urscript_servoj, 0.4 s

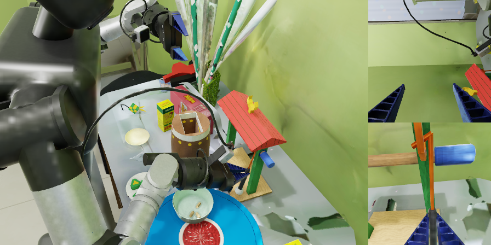R joints -21 -33 56 -108 44 53 -6, 462 -87 138, 95 15 -27, 15 -99 -4, 13. L joints -2 55 19 -123 -41 -61 61, 312 126 462, 18 -98 -1, 0 1 -100, 75. Camera 169 -611 851, 14 73 -67, 98 -19 0
servoj([-0.3639, -0.5797, 0.9687, -1.8879, 0.7642, 0.9316, -0.0978]) # right
rq_move(224) # right
servoj([-0.0420, 0.9651, 0.3315, -2.1414, -0.7158, -1.0570, 1.0712]) # left
rq_move(70) # left

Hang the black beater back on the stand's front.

servoj([-0.3648, -0.5673, 0.9741, -1.8588, 0.7744, 0.9241, -0.0916]) # right
rq_move(192) # right
